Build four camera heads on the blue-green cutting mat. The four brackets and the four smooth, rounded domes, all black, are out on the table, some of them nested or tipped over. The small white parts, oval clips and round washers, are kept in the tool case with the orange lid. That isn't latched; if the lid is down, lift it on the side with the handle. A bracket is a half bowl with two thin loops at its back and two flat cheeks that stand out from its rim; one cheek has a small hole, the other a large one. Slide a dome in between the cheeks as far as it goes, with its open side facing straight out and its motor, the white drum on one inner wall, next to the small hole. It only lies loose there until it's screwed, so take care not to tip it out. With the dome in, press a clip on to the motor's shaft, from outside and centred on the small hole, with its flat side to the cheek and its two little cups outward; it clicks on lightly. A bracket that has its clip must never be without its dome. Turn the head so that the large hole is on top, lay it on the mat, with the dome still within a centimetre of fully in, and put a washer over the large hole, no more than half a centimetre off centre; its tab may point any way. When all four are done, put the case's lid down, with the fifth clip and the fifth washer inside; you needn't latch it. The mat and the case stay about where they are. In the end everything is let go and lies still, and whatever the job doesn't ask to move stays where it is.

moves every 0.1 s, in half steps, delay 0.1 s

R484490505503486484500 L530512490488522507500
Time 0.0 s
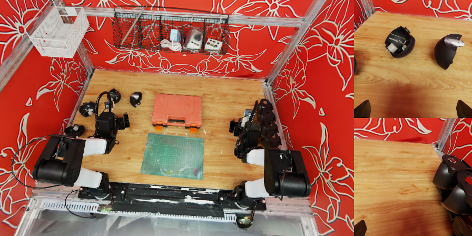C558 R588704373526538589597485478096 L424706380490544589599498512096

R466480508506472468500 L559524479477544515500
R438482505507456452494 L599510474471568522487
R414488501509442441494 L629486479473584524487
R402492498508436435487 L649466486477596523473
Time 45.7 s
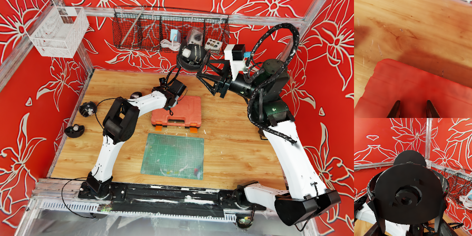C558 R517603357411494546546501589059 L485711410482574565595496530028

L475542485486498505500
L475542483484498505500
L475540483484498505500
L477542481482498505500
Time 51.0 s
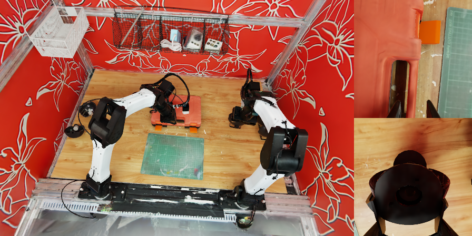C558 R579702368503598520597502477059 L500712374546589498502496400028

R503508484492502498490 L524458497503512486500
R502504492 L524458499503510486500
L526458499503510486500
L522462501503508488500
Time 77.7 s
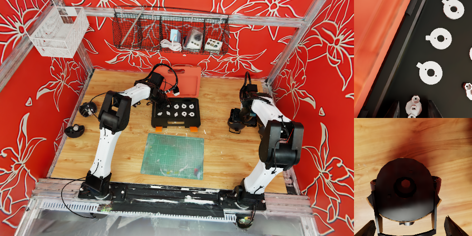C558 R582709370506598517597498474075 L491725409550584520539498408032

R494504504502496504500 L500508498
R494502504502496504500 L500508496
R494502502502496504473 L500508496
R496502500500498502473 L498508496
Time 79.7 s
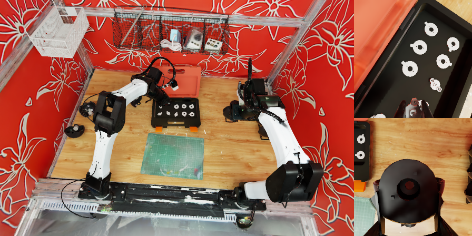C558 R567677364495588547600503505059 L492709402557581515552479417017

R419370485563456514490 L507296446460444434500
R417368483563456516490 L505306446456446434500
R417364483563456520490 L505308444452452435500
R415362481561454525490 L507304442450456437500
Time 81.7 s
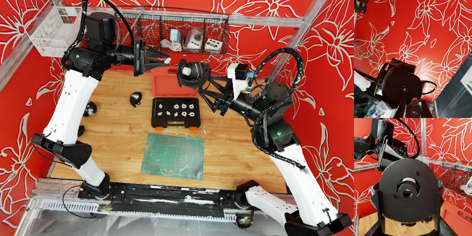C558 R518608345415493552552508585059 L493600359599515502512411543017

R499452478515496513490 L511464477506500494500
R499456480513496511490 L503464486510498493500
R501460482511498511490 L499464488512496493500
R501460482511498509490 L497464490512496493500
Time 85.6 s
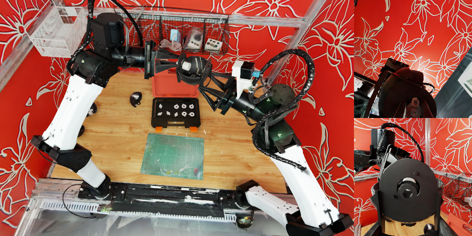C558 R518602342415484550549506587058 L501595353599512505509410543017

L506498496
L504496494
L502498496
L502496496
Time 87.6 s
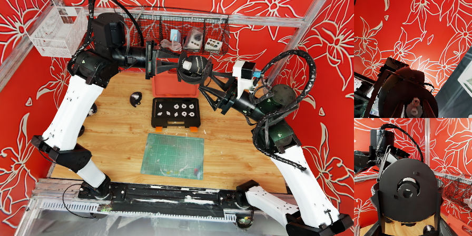C558 R518601342415483550550505587058 L502594352599512504509410543024

R498510502 L461508518
R498508504 L452510531502498500500
R500506504 L448512541500492502500
L464514532500492502500
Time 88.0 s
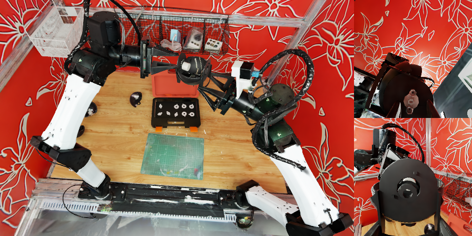C558 R517602343414485549549506587058 L498594353599510501509410543029

R502496496 L477512521500494502500
R500506494502498494490 L487514515
R498518492501496490490 L487514515502494504500
R501546484497494478490 L485528521513492511500
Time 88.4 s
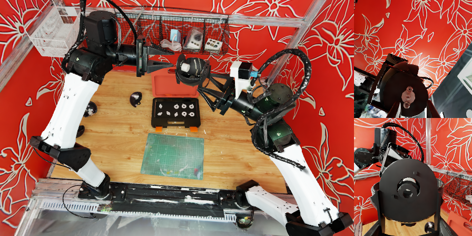C558 R517604343414486549548507587058 L496595355599511500509410543029

R505570478494494470490 L485540525521490517500
R508598471490492461490 L487572547530488528500
R512614469486492457490 L490604571534484540500
R514626469483492453490 L493638595537482552500
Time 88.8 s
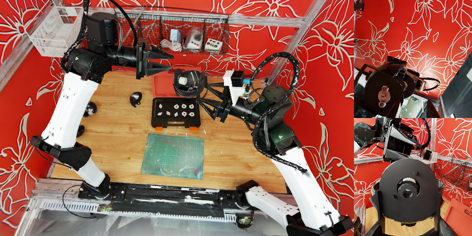C558 R517614340411501546546504589058 L496599355599517502515407533029

R514632471481492451490 L494658605537482560500
R514632469481490451490 L490666605542484564500
R514630467483490451490 L488664601544484566500
R516630469483492451490 L487660595546486568500
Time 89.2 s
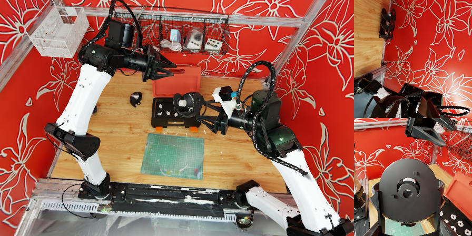C558 R518632336413526541543503590058 L497619368591539511536409519029

R516630469483492449490 L487664595546486568500
R514628469485492449490 L486668603544486570500
R515628473485492449490 L484668609546486570500
R515630473485492449490 L484660613550486567505
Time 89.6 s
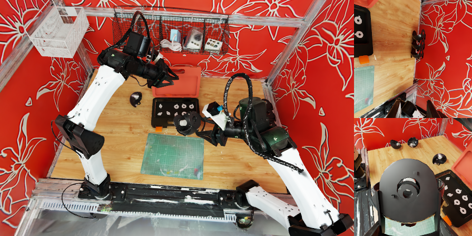C558 R520652331420550533539501592058 L499642378576561522562421504029

R517626475485494449490 L482654611550486567505
R517624475487492451490 L482648611552486565506
R517620477489492451490 L482644613554486565500
R515618475489492453490 L480644611552486565500
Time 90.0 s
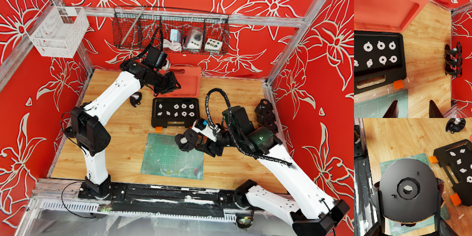C558 R521672326434571524534500594058 L501665388555575536582444492035

R511614475489492455490 L480642611552486565500
R507604476492490460490 L482640605550486563500
R503594480492490466490 L482640599546488562500
R501576488497494478490 L483634583539488554500
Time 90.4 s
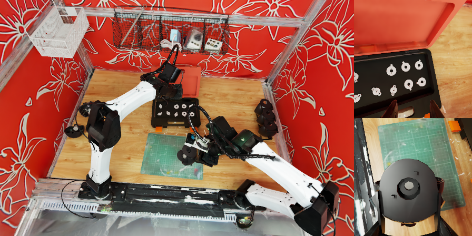C558 R522691320452587513527500596058 L503688399533579552594472483036

R502560494499496486490 L484624573533490546500
R502542500502500494490 L477600553524490535500
R500530502 L472578542517490525500
R500518502 L468554530511490517500
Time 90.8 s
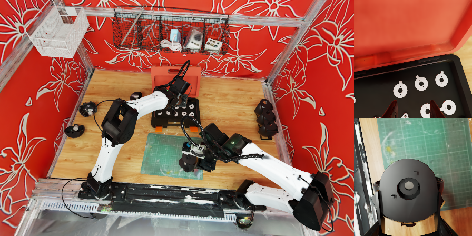C558 R523701318459591510524500597058 L506708405519577560598491481036

R498510502500500500490 L467542524509490514500
L467534518507492512500
L465534514503492512500
L467532514503492512500
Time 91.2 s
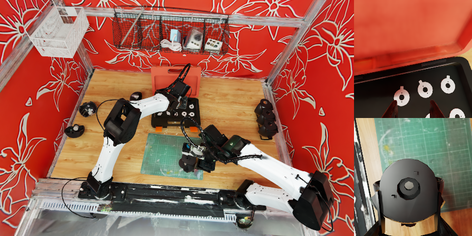C558 R523703318459591511524499597058 L506711407517576563598493481036

L467528514503492512500
L467528514501492512500
L465530512501492514500
L465530510499492514500
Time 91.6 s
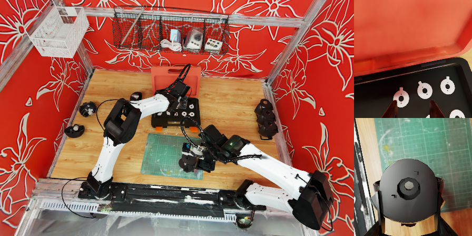C558 R523703318460591511524499597058 L506711407518575564598493481036

L468526508499492512500
L476518505498494508500
L482508505500496506500
L486502505
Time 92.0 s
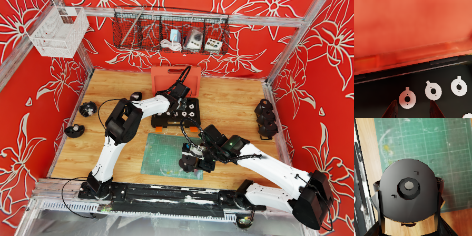C558 R523703318460591511524499597058 L503714408513576564598498483036

L492500502
hold
hold
hold
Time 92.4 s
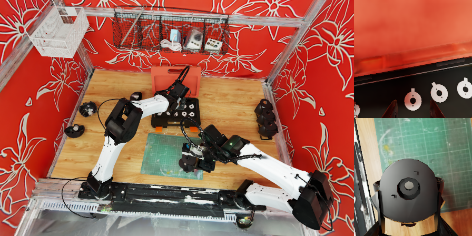C558 R523703318460591511524499597058 L502715408511576565599500484036

hold
R506504502498504492490 L504504500500500498500
R510510503497506484490 L506510504502500496500
R502512504497504476490 L504526502
R494514504496502472490 L504542502
R490514507497502476490 L504546502
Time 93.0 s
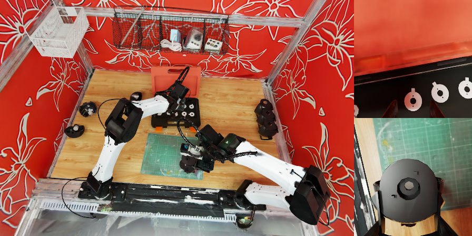C558 R522705318466594508524500597058 L502717408511576565599500484036

R494516506499504480490 L506540504502500496500
R504518504499504486490 L508526508
R510518501499504490490 L510518507504500494500
R510514501500504494490 L510512507
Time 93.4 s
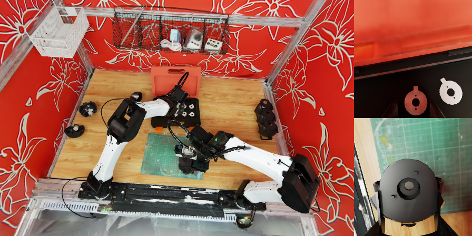C558 R520708318474596506522500597058 L501724407510577564599501484036

R510512501502504496490 L508512506502500496500
R510512501502504496490 L506508504
R510512501500504494490 L506508502
R512512499500504494490 L504508502
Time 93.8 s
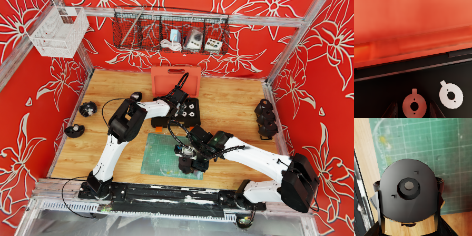C558 R520708319474596506523500597058 L501725408511576564599500484036

R512512499500504494490 L504508502
R512510497500504496521 L504506500
R510506497500502496521 L504506500
R510504495498502496515 L504506500
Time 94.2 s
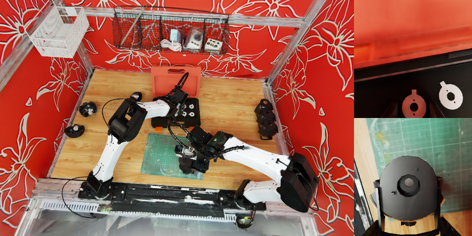C558 R521709319476597506524500597071 L502725408511576565599500484036

R512502493 L502508498
R517492489496500494500 L502506498498500500486
R523480483494498492500 L502506496498500500486
R527454482496498492500 L500504496496500500492
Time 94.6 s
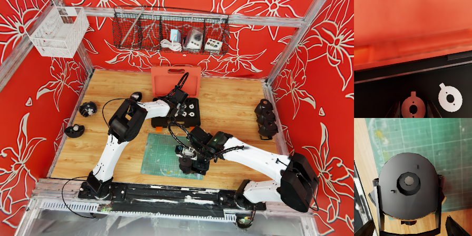C558 R522709318478597506524500597078 L502725409511575565599499484028

R523428489498496496500 L500504494
R536414504500502500500 L500500494
R557418513498508500500 L498496492494500502500
R598444527494524494500 L496482492494500502506
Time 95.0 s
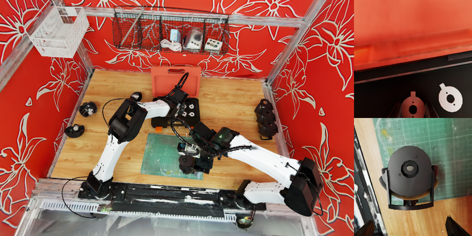C558 R525700318478597506526500596078 L502725409511575565599499484025

R622464535490534493500 L495468490494500502500
R637478542487544491500 L502444494494504502500
R637480544488546493500 L510420497498508500500
R633478547488546493500 L523400485502524496500
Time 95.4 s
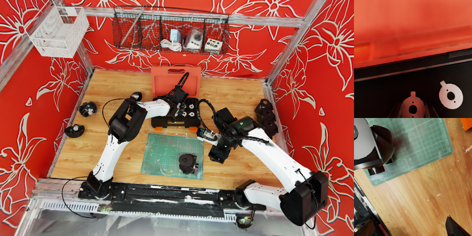C558 R542695326483598509548500588078 L502725408510576564599500484025

R633480549488548493500 L535382476510538491500
R633482549486548493500 L536378436512558491500
R635484547488550493500 L532386400512572491500
R635482547488552493500 L531402374512584491500
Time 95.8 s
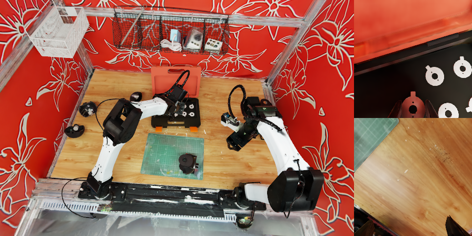C558 R569693338490599509578502562078 L502718401520579558595500468025

R635482545486552493500 L543408365513592489500
R633482545486554493500 L548410363513596487500
R633484545484556493500 L548412361515596485500
R631484543484556495500 L544412361515596483500
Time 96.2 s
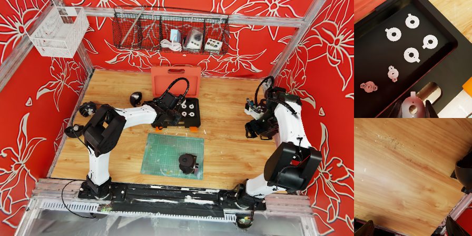C558 R592691348497600506594501535078 L503712379541581543574498433025

R629484545486556495500 L540416358513596483500
R615490544490548495500 L536418356511596485500
R600494540494540496500 L530426348509596487500
R563510520492526498500 L523432342507596490500
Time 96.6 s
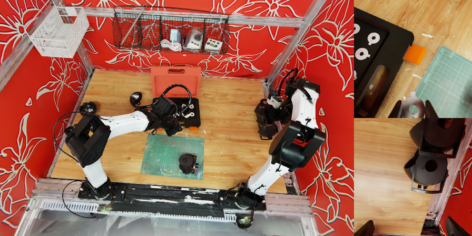C558 R614690359502600503600497506078 L507705359559577522539497408025

R534522504492516502500 L517436339505596490500
R507528490490508505500 L515438343505592490500
R501526488492504504500 L513436347505588488500
R497524486492502504500 L517438369505576486500
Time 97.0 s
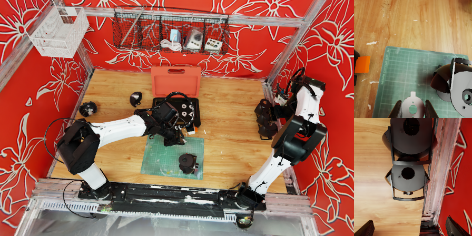C558 R620692361503600501600497498078 L509700337565576495496497400025

R499520488494502504500 L520436389507566484500
R500512492 L518448425507546484500
R500508492 L515464451505532486500
R500506492 L508476471503518488500
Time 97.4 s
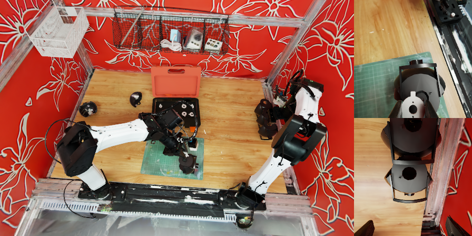C558 R620694360503600500600497497078 L511698323561575477468497405025

R500506492 L505484480501512490500
R500506492 L503486480499510490500
R500506494 L505484482499510490500
R498506494 L507478484501508490500
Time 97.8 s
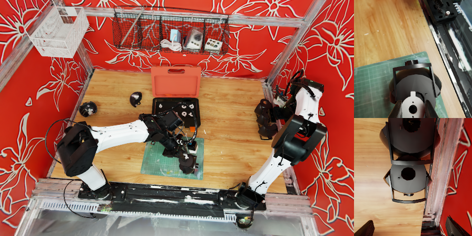C558 R620694360503600500600497497078 L511700321561575475465497406025

R496506494 L509476485501508490500
R496504496 L509476485501508490500
L509476485501508490500
L507478488502506492500
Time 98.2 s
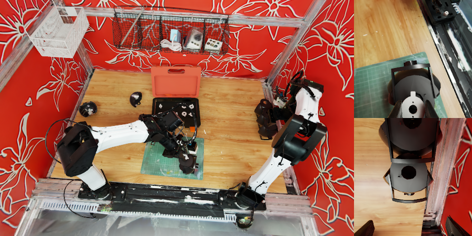C558 R620694360502600499600498497078 L511700321561575474464497407025

L504480494502504492500
L502482496502502494500
L502484500
L500492500
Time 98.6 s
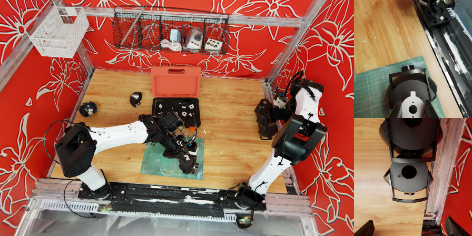C558 R620695360502600499600498497078 L512697319563573473462499408025

hold
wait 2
R504510508504500498500 L502504504500500498500
R509520514508500494500 L504506506500500496500
R507538510508500494500 L500520504
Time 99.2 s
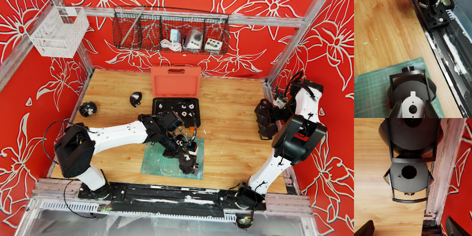C558 R620696359502600498600498497078 L512697319564572473462500408025

R506546506510500493500 L494532504498498498500
R508540506510500493500 L492538502
R511528511512500491500 L496534504
R513516517514498491500 L500524508498498500500
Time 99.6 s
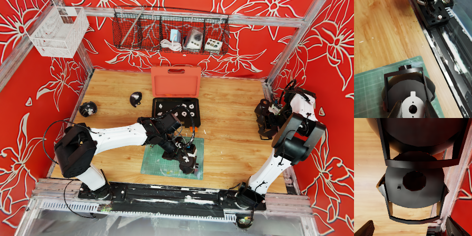C558 R619706357500600496600500497078 L511700318564571472461499408025

R513514515512500491500 L500520508
R511508511510500493500 L500518508
R509502510508500494500 L498520508
R509496510508500496500 L498520506496496504500
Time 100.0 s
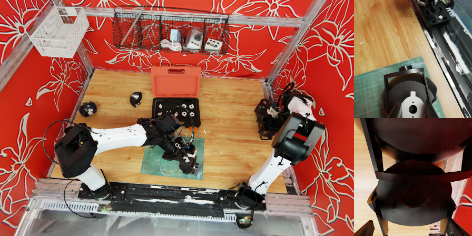C558 R619711358501600497600499497078 L512701318566570473461501408025

R508492508508500496500 L496522506496496506500
R506490508506500496500 L496522506496496506500
R506490506506500496500 L496522506496496506500
R506488506506500496500 L496518506496496504500
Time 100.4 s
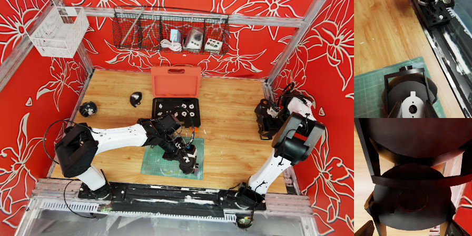C558 R619711358501600498600499497078 L512701318565571473461500408025

R506490506506500496500 L496512504
R504490506506500496470 L498504504
R504490504504498498470
R504488502504498498484
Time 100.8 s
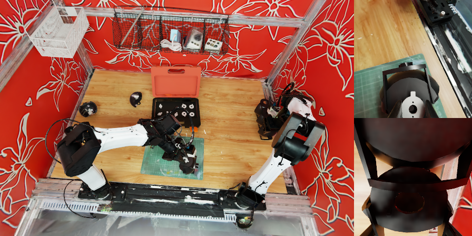C558 R620711359502600499600498497062 L511703319565571472462499407025

R500494500502496500490
R503494486500496500490
R504492472500494500490
R506482456496498502490
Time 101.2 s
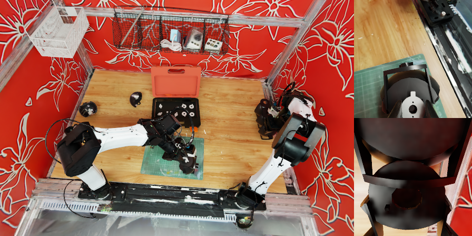C558 R620710358503600500600497497059 L511703319565571473462498407025

R507472446494500504490
R506450460
R500432472498498502490
R499426488
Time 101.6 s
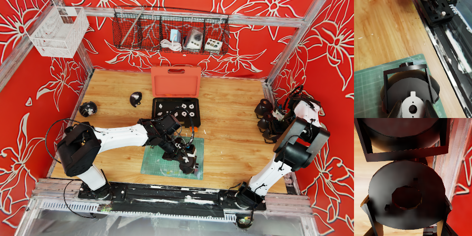C558 R623706351502600498600498495059 L511703319565571473463498407025

R500422498502496498490
R500438500
R498452498500496500490
R498468496
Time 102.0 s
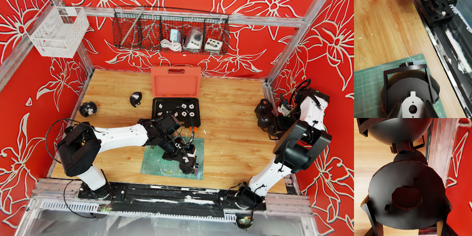C558 R624696351503600500600497496059 L511703319565571473463498407025

R498478496
R498484498
R500488502
R500488504
